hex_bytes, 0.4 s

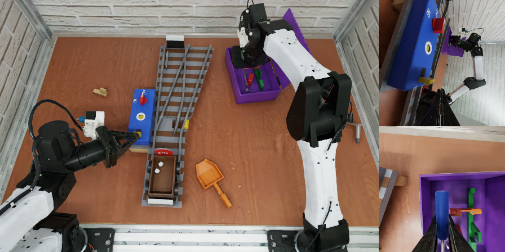R 180 664 568, -9 92 39, 99 4 12, 16. L -145 588 256, 80 30 51, 25 -95 18, 0. Camera 716, 0 90 44, 100 0 0

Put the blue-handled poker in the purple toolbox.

7B58298C08017EC806FCB800800800800800800FFF
